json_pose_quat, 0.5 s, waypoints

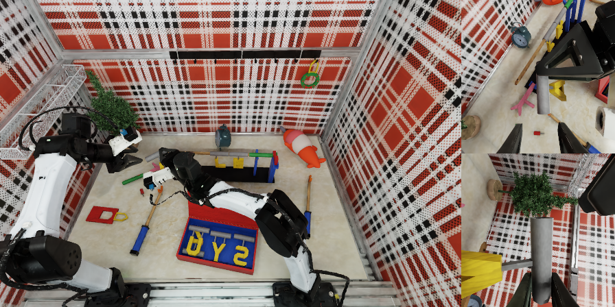R 394 169 275, 75 65 -11, -1 17 99, 19. L 356 248 307, 49 -56 -67, -85 -46 -24, 38. Camera -124 -61 882, 65 -1 -76, -1 -100 0
{"right": {"position": [0.394, 0.169, 0.275], "rotation": [0.316, 0.262, 0.697, 0.588], "gripper": 0.019}, "left": {"position": [0.356, 0.248, 0.307], "rotation": [0.105, 0.760, -0.507, 0.391], "gripper": 0.038}}

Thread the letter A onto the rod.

{"right": {"position": [0.396, 0.172, 0.280], "rotation": [0.322, 0.263, 0.688, 0.595], "gripper": 0.014}, "left": {"rotation": [0.105, 0.760, -0.508, 0.392]}}
